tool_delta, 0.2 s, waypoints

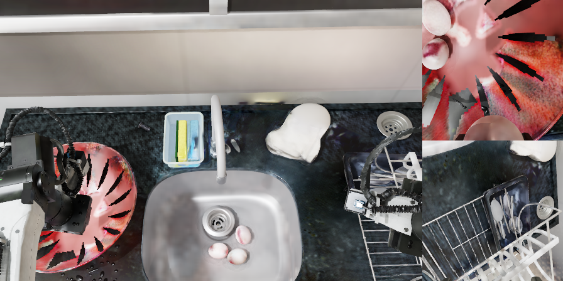R 298 600 204, 2 88 47, 24 -46 85, 56. L -271 734 237, 1 99 15, 99 1 -13, 39. Camera 912, -1 87 49, 100 1 0

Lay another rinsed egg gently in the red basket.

R500500500500500500501 L496475522500501495495
